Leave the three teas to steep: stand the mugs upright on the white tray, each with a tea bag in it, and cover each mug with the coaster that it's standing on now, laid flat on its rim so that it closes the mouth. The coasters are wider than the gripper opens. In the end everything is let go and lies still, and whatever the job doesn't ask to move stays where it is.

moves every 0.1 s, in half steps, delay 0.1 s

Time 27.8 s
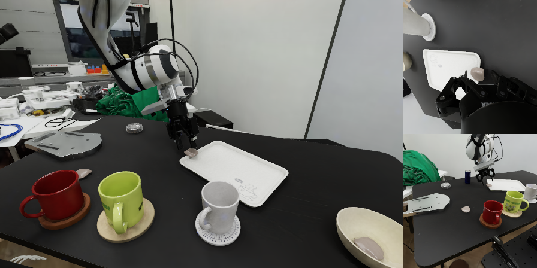C526 R489589401531589467433545559071e440459329

R520520519484498468485
R522518518491498478494
R520512517495498485500
R517506514498500487500
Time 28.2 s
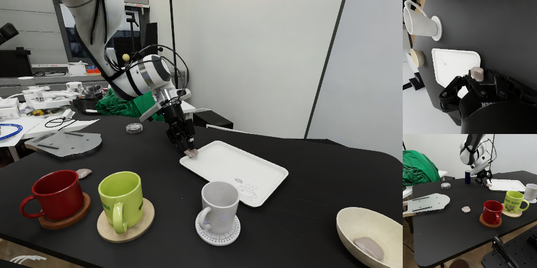C526 R490591402540582460438557554054e436468333

R513504512500500489500
R509504511501500490500
R506506508500498492500
R503506506500498494500
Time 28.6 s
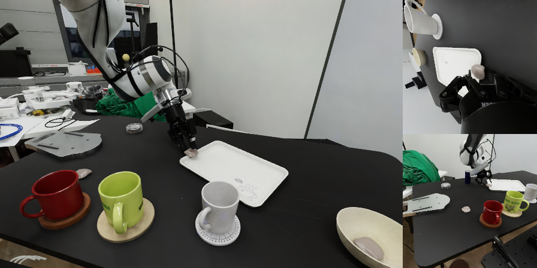C526 R492591403543581459440559554054e436470333

R500504503
hold
hold
hold
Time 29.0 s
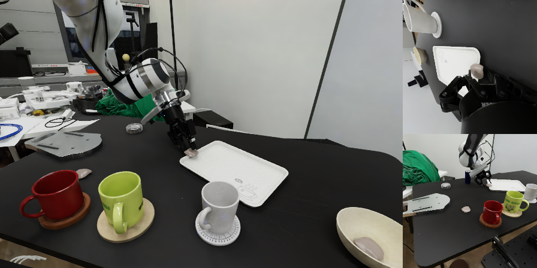C526 R492592404545580460441560554054e435472334

hold
hold
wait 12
R499500496
R499502496
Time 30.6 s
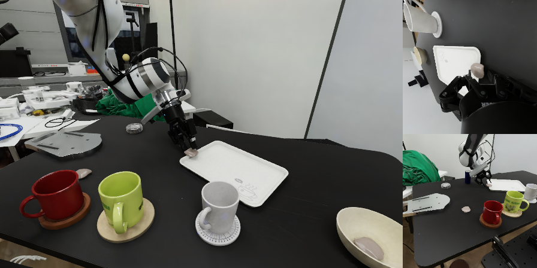C526 R492591404545580460441560554054e435472334

hold
hold
hold
hold
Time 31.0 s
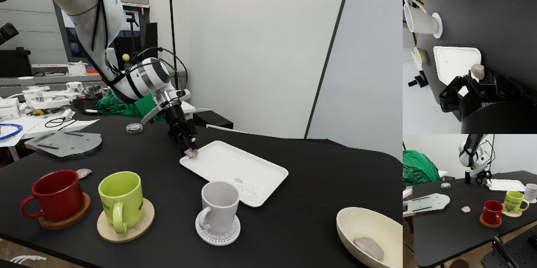C526 R492591404545580459441560554054e435471334

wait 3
R501500501500500500460
R500500503500500500460
R500500503500500500460
R500500503500500500460
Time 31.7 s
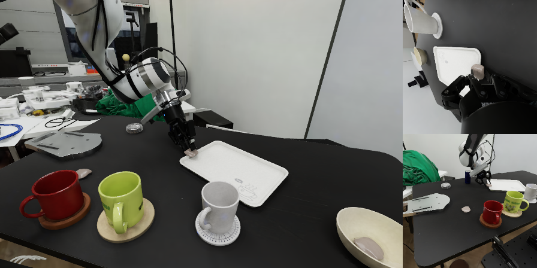C526 R492591403544580459441560554036e435471334

R500500503500500500469
R500500503500500500479
R500502503500500500485
R500502503500500500485
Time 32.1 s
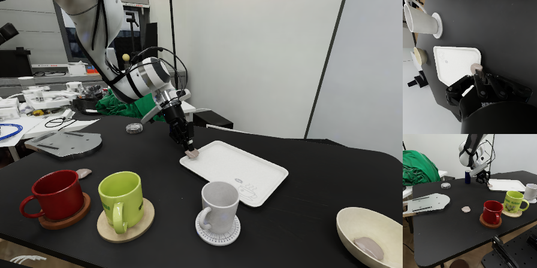C526 R492591404544580460441560554016e435471333

R501502501500500500485
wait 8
R499484501504500504490
R499466501509500508490
R496454501519500521490
R491448495528500532490
R486446483533502540490
R482446472536502543490
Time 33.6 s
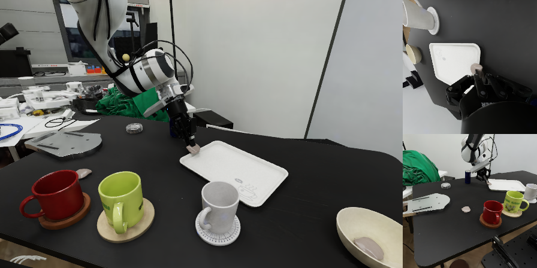C526 R493587407538587468436550558015e438465331

R474446464535502545490
R467450460535502545490
R461452457536500543490
R461454457536500543490
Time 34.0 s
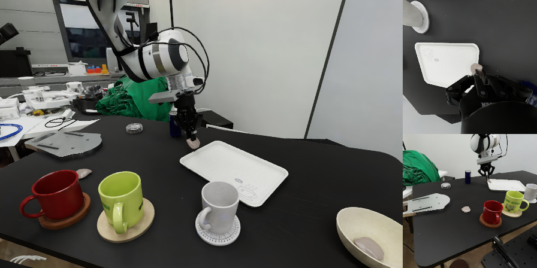C526 R493581407518597484428524566015e446450324

R446442437528492532490
R432428421519482524490
R416430408510478513490
R406436404506478508490
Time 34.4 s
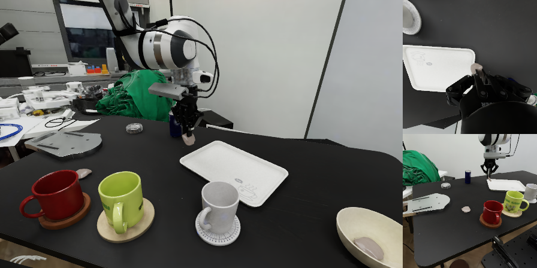C526 R488574403503600498423503564015e451439315

R407448400504480504490
R433464416501486501490
R439474416500486500490
R437478415501486499490
